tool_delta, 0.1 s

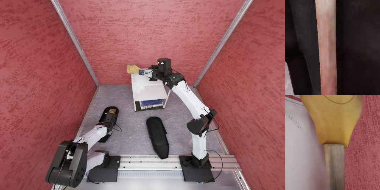R 38 402 560, -53 34 78, 12 -87 47, 17. L -306 763 280, -49 81 32, 80 56 -21, 14. Camera 797, 1 77 64, 100 -1 0

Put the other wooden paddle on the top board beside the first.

R493494504500500500483 L500500500500500500486
